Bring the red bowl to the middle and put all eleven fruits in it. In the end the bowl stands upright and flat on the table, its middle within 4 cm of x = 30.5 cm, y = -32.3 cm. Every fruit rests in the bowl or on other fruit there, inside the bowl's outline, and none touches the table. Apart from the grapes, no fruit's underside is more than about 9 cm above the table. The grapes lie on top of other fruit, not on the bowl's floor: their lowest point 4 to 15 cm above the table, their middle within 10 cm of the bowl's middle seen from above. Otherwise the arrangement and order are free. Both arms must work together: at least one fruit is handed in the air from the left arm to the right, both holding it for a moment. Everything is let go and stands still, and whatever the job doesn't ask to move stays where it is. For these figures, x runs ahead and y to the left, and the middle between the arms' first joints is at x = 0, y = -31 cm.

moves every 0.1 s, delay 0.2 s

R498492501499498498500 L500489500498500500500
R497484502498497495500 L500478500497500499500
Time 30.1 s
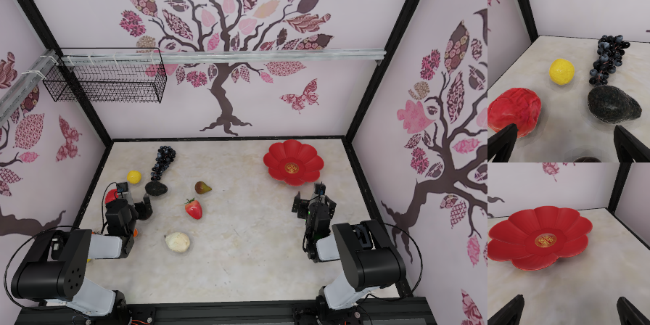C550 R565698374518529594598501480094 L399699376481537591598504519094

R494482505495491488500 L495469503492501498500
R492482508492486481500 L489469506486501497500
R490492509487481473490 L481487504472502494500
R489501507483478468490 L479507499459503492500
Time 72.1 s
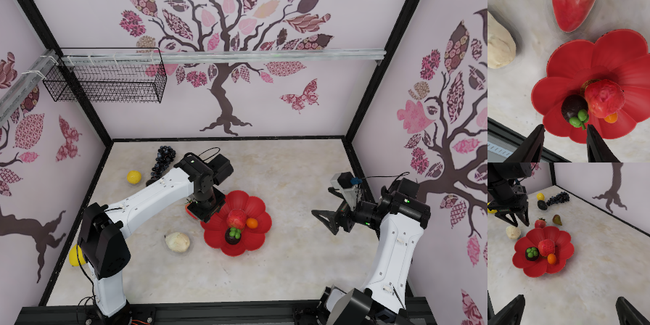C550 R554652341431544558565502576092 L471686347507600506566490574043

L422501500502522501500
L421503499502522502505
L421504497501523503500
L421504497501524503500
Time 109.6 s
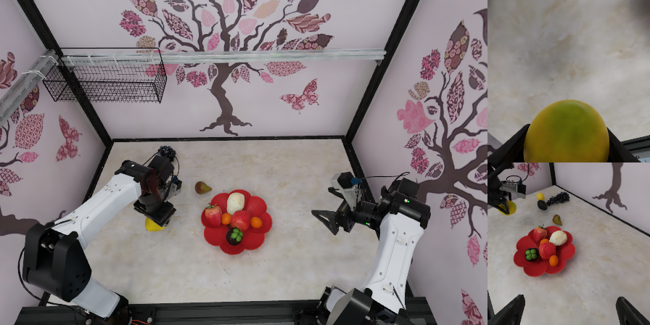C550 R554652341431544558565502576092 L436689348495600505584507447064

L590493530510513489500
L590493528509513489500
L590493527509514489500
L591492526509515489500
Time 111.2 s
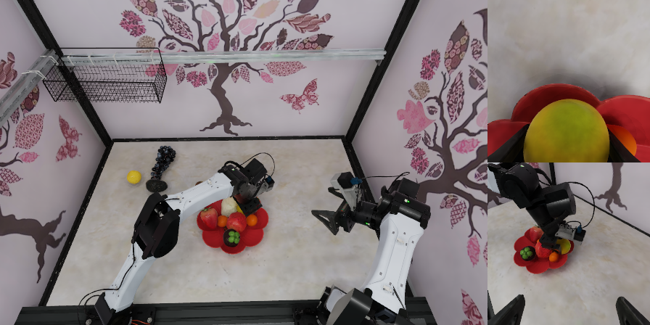C550 R554652341431544558565502576092 L508707369521596520550507414064

L517491501503503494500
L516492500503503494500
L515492500502503495500
L513492499502503495500
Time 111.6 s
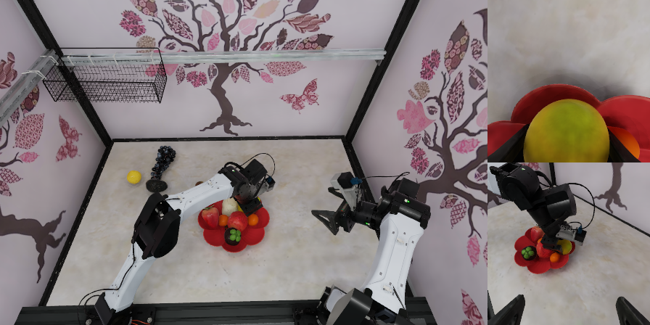C550 R554652341431544558565502576092 L509708369523595521550507414064

L511493498501502496500
L508494498501502497500
L505495498
L502496500
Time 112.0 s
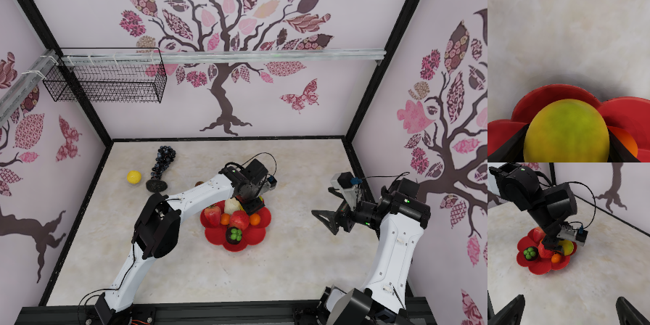C550 R554652341431544558565502576092 L512707370526594522549507413064

L500496500
L500496501
L499496501
L499496501
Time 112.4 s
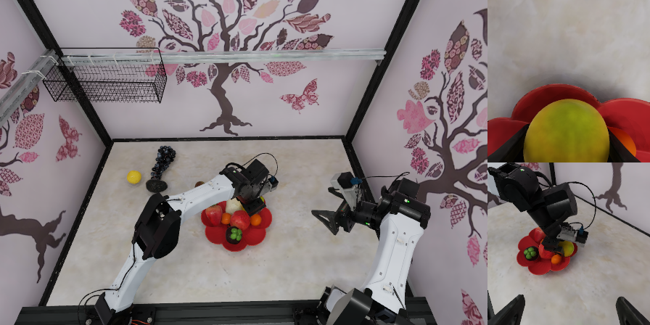C550 R554652341431544558565502576092 L513707369528594522548507412064

L500496501
L500496501
L500497500
L500497500
L500497501
L499497501
L499497501
L500498500
L499499500
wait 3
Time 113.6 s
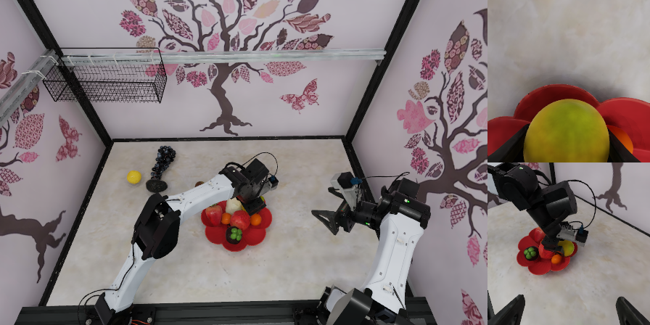C550 R554652341431544558565502576092 L513706369528593522548507412064

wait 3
L499501500500499501514
L499501500500499501513
L499501500500499501508
hold
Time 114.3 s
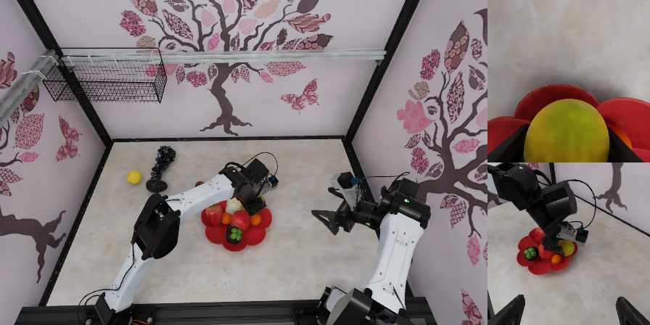C550 R554652341431544558565502576092 L513706369528593522548507412072

hold
hold
L497490498
L494481495
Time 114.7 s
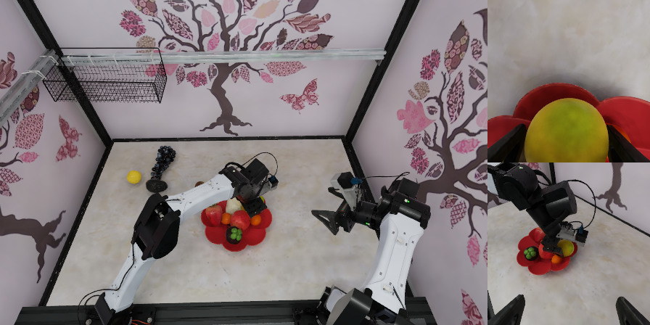C550 R554652341431544558565502576092 L513706369528593522548507412077

L487462490
L482447487
L461453495501498500500
L442467505500497501500
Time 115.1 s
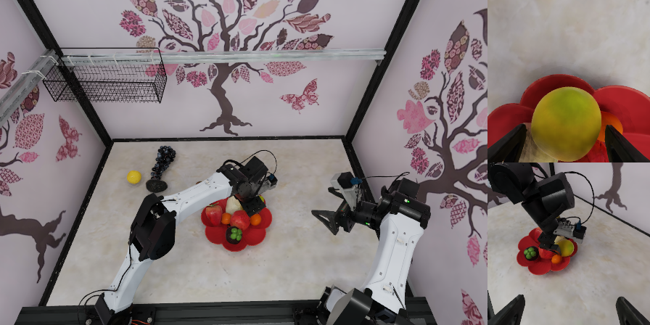C550 R554652341431544558565502576092 L511700367528594522548506412077

L425493514499496503500
L416512522497496504500
L419521523497498504500
L427518523498500501500
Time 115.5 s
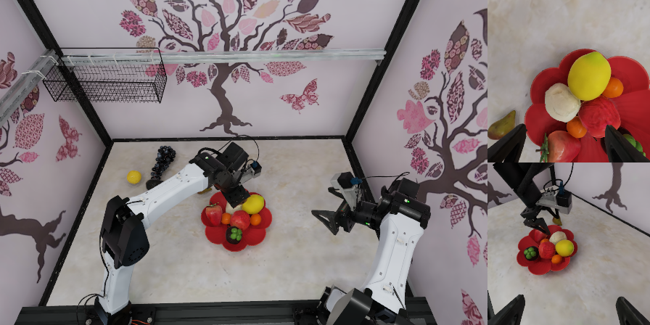C550 R554652341431544558565502576092 L494685369528592527552509415077

L431512523500502499500
L432508523501502498500
L431508522502502499500
L431509521501503499500
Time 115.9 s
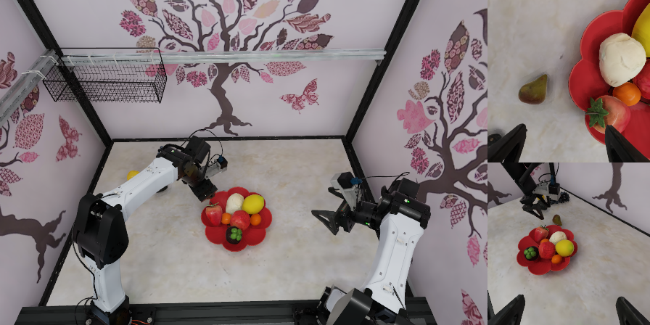C550 R554652341431544558565502576092 L467688377522594526558508419077

L431511521500503499500
L431512521500503499500
L431514520499503499500
L432515520499503499500
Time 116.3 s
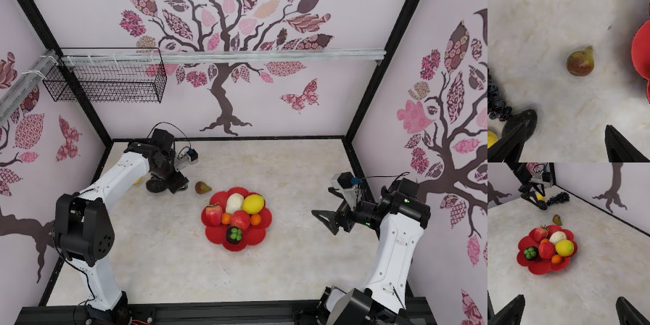C550 R554652341431544558565502576092 L441688385521593529561511422077

L432517521498503499500
L432521521497503499500
L432523519496503498500
L432523518495503498500
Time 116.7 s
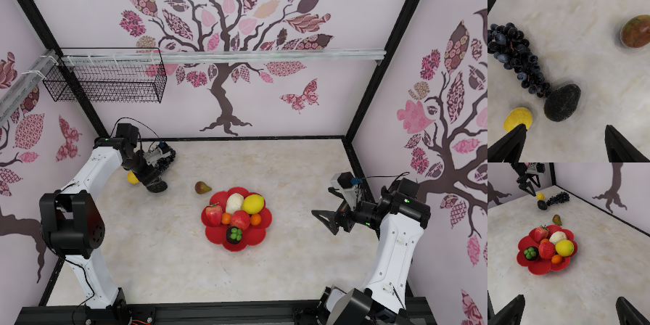C550 R554652341431544558565502576092 L416687393519592533564514425077

L439524515495503497500
L446526513495503497500
L468534505494503496500
L485541500494502495500
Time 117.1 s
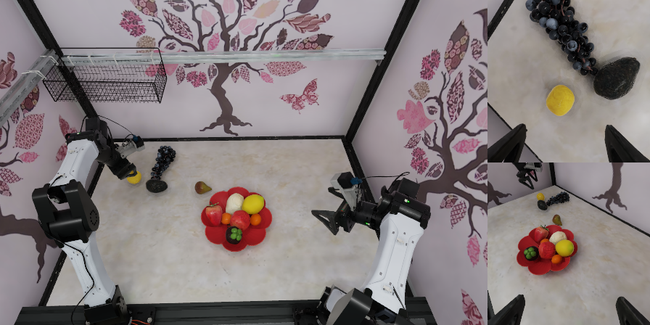C550 R554652341431544558565502576092 L394688401516592535566517427077

L500537496494502495500
L504531496495502495500
L505527498496502495500
L504525499497502495500
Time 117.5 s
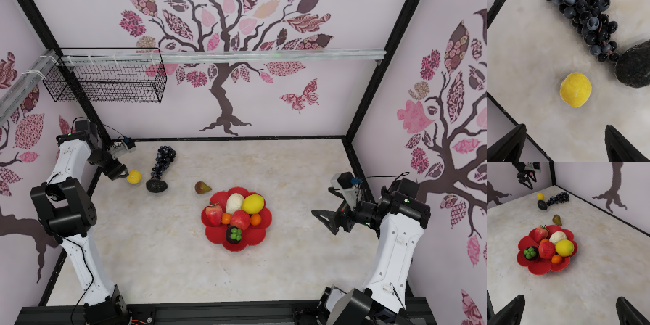C550 R554652341431544558565502576092 L385692403515593534566516427077

L505525498496502495500
L505525498496502496500
L503522498496502496500
L502516498497501497500
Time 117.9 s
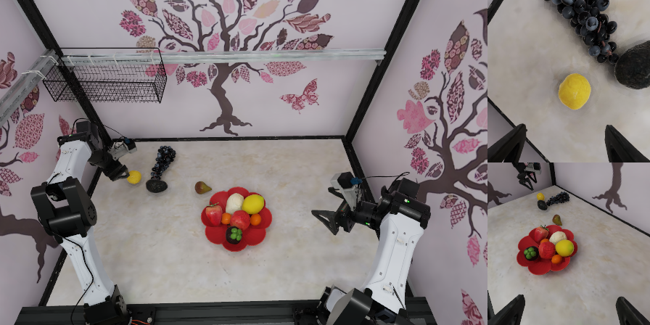C550 R554652341431544558565502576092 L385694403517593534566515426077

L501507499
hold
L499498500
L498498500
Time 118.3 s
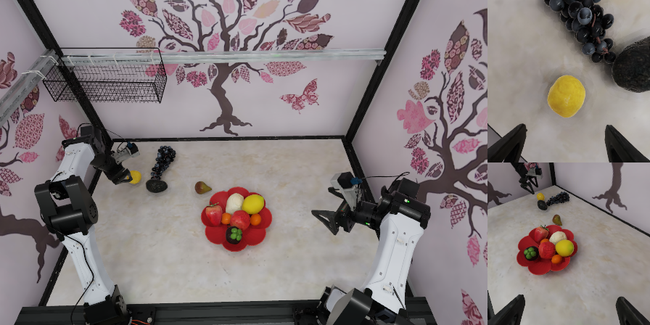C550 R554652341431544558565502576092 L386699402520593530565510425077

L498498499
L498498499
L499498499
L499498499
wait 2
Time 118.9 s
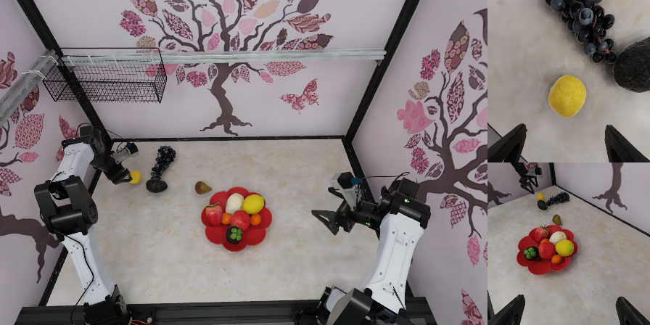C550 R554652341431544558565502576092 L386699402520593530565510425077

hold
L501506502
L503513505
L505525510
L507534514
L508537515
L509537514
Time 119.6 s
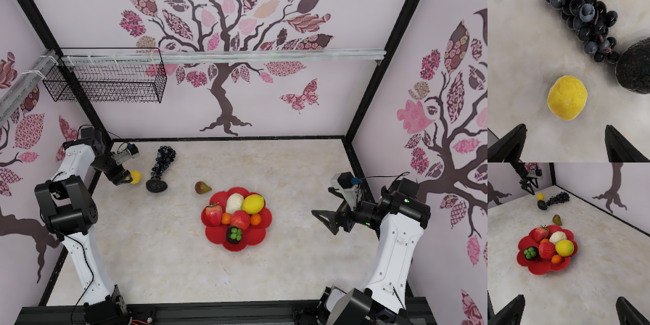C550 R554652341431544558565502576092 L386702403520593531565511425077

L510530513
L509524513
L506517509500499501495
L505513506499499501495
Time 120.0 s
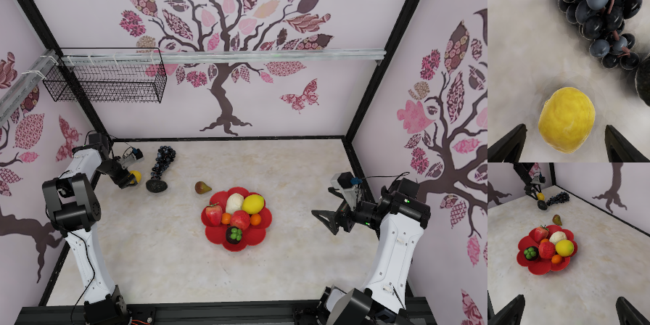C550 R554652341431544558565502576092 L387711405521593530565510425077

L504510503499499501491
L504509503498499501491
L504510502498499501491
L504509502498499501491
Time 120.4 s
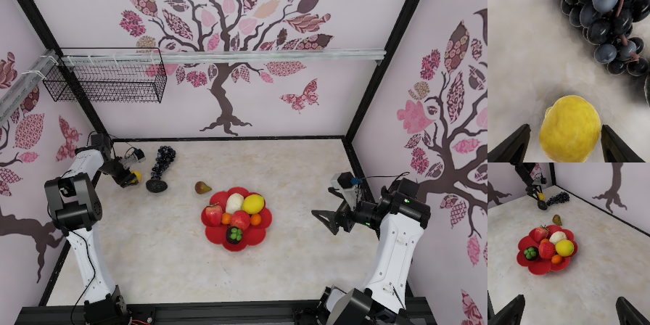C550 R554652341431544558565502576092 L387712407520593532565511425067

L503507502498499501491
L501504502499500501491
L499500502500500501491
L499498502501500501491
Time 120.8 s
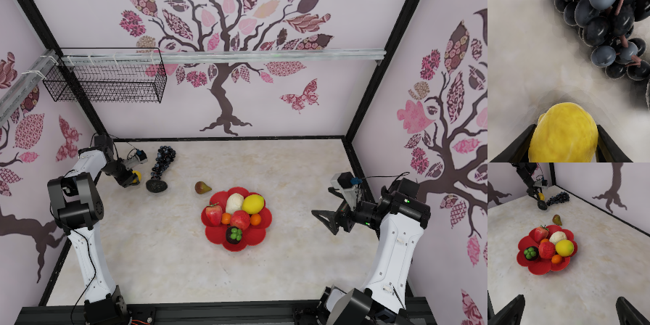C550 R554652341431544558565502576092 L389715407520593530565510425054

L499498502501500501491
L499498502501500500491
L499498501501500500495
L500498501501500500495
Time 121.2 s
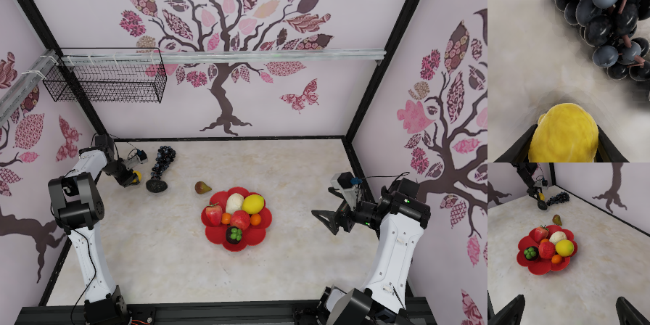C550 R554652341431544558565502576092 L389715407520593530566510425051

L500499501500500500495
L500499501500500500506
hold
hold
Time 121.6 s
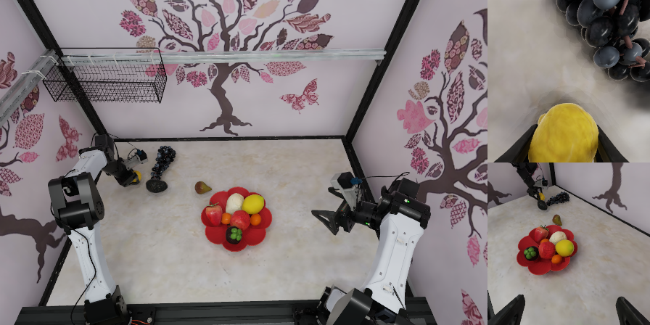C550 R554652341431544558565502576092 L388715408519593530566510425051

hold
hold
hold
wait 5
L499489497
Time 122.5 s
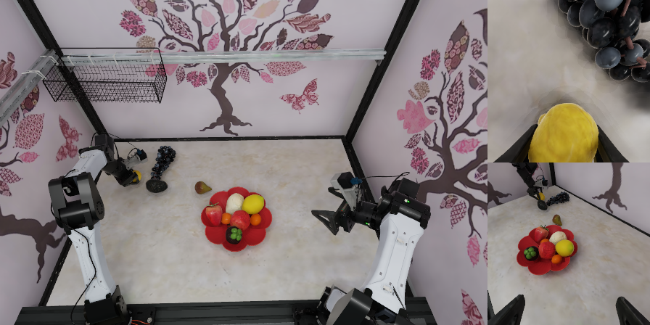C550 R554652341431544558565502576092 L388715408519593530566510425051

L498477496500501500500
L497456492500503501500
L496438488501504501500
L511429476500510503500
L526425464499515505500
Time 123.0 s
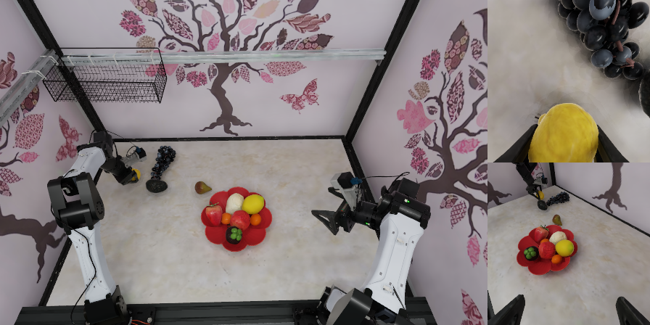C550 R554652341431544558565502576092 L389710407520594528565509425051

L547440454498521507500
L563458451498526508500
L573480447497529509500
L571493447495529509500
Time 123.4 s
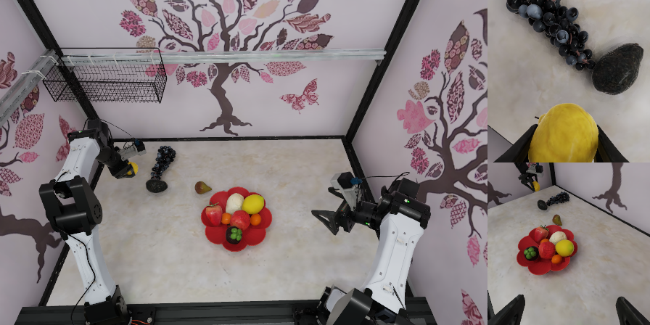C550 R554652341431544558565502576092 L396692400519595526555511417051

L565496451497527509500
L561493455499526509500
L561491455499525509500
L562490455500525509500
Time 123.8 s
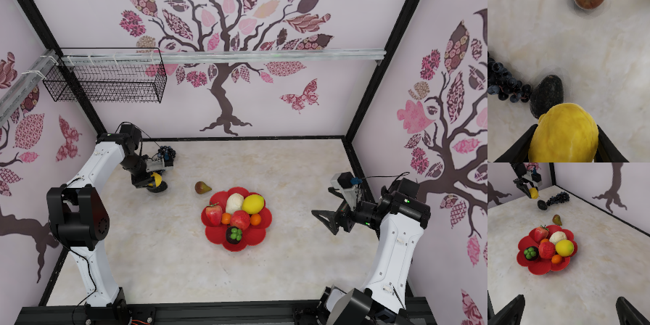C550 R554652341431544558565502576092 L422691383518598513526508404051

L561491454499525509500
L560493452498525509500
L558494452498524509500
L557494452498524509500
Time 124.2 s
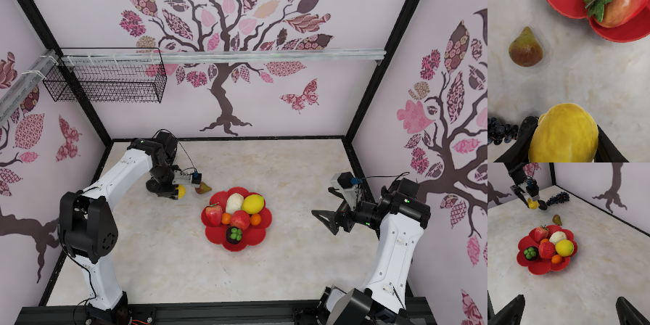C550 R554652341431544558565502576092 L446690370513599507496507400051

L557493454498523509500
L558492457497523509500
L545510466497519509500
L530528472496515510500
